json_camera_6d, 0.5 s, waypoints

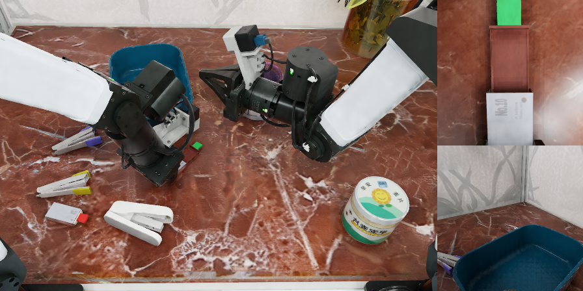R -22 -123 648, -86 -38 33, 50 -64 58, 0. L -99 49 686, 18 43 88, 78 49 -40, 32. Camera 571, 2 -65 -76
{"right": {"position": [-0.022, -0.123, 0.648], "rotation": [0.011, -0.663, -0.749, 0.502, -0.644, 0.578], "gripper": 0.000}, "left": {"position": [-0.099, 0.049, 0.686], "rotation": [0.602, -0.759, 0.248, 0.777, 0.486, -0.400], "gripper": 0.032}}

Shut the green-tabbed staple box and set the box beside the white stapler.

{"right": {"position": [-0.022, -0.123, 0.648], "rotation": [0.012, -0.662, -0.750, 0.502, -0.644, 0.577], "gripper": 0.000}, "left": {"position": [-0.099, 0.047, 0.683], "rotation": [0.602, -0.759, 0.248, 0.777, 0.486, -0.400], "gripper": 0.028}}
